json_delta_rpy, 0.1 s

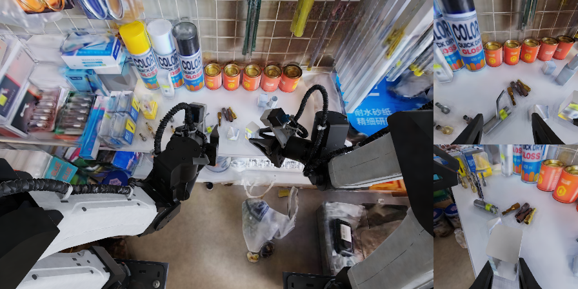R 353 -68 29, 46 82 -35, 87 -49 0, 28. L 340 64 90, 94 -18 -30, -18 -98 1, 53. Camera 56 0 549, 46 6 -89, 7 -100 -3

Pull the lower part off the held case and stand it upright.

{"right": {"position": {"x": -0.1, "y": -0.1, "z": 0.5}, "rotation": {"roll": -0.1, "pitch": 0.0, "yaw": -0.4}, "grip": 0.00}, "left": {"position": {"x": 6.3, "y": 13.7, "z": 4.6}, "rotation": {"roll": 0.0, "pitch": 0.3, "yaw": 0.7}, "grip": 0.57}}
